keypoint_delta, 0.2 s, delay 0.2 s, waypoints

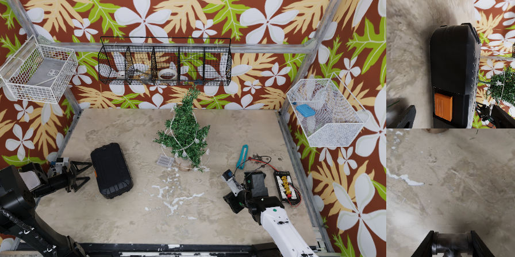R 150 820 338, -35 81 47, 81 1 59, 45. L -444 819 437, 68 40 62, 37 -91 19, 90. Camera 877, 0 77 64, 100 0 0

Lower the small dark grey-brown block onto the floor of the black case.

R502497501506499510496498500 L498500501500497502498505499
